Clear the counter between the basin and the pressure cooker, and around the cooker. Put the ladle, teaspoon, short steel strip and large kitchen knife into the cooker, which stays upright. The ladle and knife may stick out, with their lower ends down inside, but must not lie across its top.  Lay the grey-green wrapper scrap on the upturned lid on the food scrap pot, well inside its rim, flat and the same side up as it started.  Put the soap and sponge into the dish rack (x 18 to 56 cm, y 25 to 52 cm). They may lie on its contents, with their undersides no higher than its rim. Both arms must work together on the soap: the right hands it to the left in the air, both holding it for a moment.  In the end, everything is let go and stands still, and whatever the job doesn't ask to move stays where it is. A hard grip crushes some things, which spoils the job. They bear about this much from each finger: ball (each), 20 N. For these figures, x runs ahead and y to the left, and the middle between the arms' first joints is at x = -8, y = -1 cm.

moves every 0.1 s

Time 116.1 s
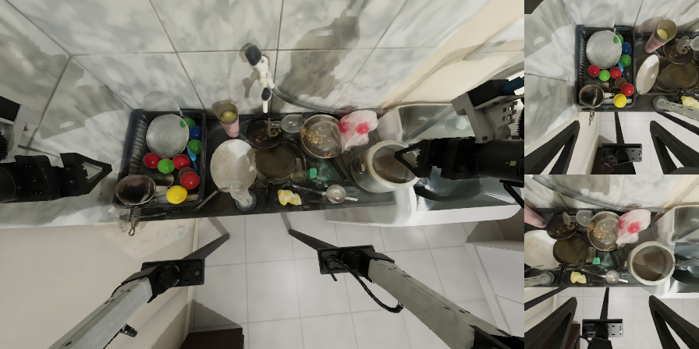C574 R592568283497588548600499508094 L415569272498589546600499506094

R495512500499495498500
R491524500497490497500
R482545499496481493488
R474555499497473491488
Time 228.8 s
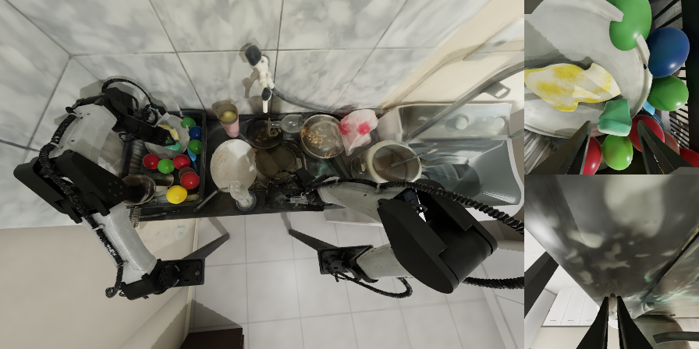C574 R567663265534594498503501600011 L404645327522597514594483471062

R499490498 L501489497
R499491498 L501494498
R499494499
R499497499 L501503499
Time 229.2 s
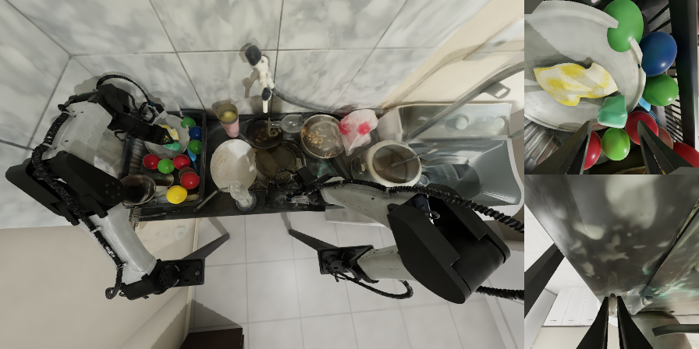C574 R567660265534594498503501600011 L404641327522597514594483471062

R498500499 L501504499
L500504500
R498501501 L500504500
L500504500
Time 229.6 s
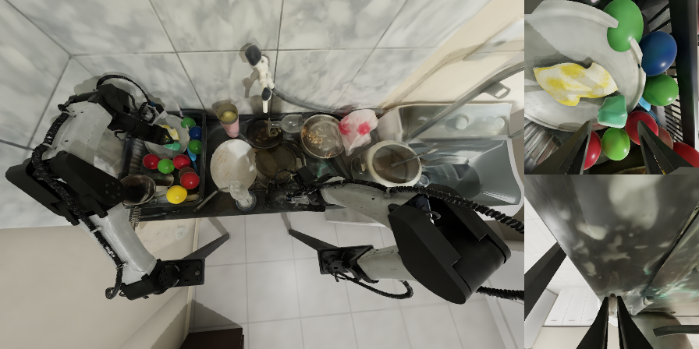C574 R567660265533594497503502600011 L404641327522597514594483471062

L501504500
L500504500
L500504500
L500504500
L501504500
L501503500
L500503500
L500504500
L500503500
L500503500
L500503500
L500503500
L501504499
L501504499
L501504499
R500488500 L502494491499498502500
R500476500 L503484483498496503500
R502458503501501500490 L504469473498493506500
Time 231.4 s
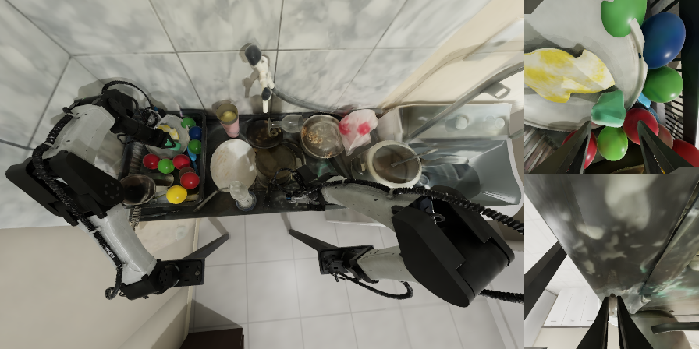C574 R566657266532595498503501600011 L405645322522597508594480473062

R505444504 L503444474503491509500
R517434512503507500490 L503428475507490512500
R529429517504511500490 L504426476509490513500
R540430523506516500490 L506435474508490512500
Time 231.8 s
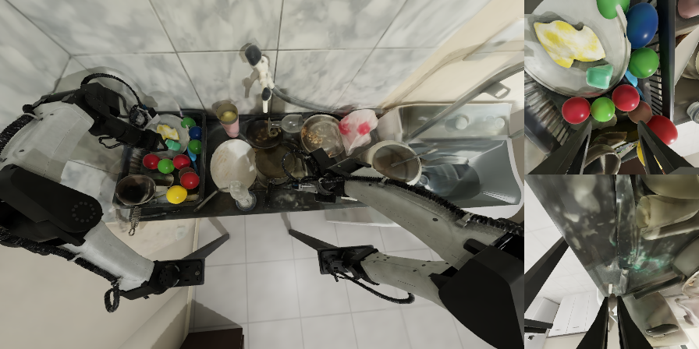C574 R569638275527596505514491599011 L407627311514598510597488480062

R544433526508517501490 L505446471506489512500
R547439530509518502490 L504457474504490510500
R549443532511519503490 L502464477503491509500
R550447537513519506490 L501474484502493507500
